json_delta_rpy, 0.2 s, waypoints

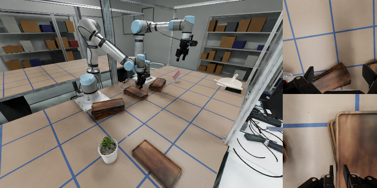R 225 53 73, 0 -1 -100, 0 -100 1, 22. L 505 267 354, -6 -4 -100, -12 -99 5, 87. Camera 958 -691 592, -61 62 -50, 72 70 0

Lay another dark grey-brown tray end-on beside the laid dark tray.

{"right": {"position": {"x": 0.5, "y": 0.7, "z": -9.9}}, "left": {"position": {"x": 0.0, "y": 0.0, "z": 0.1}}}
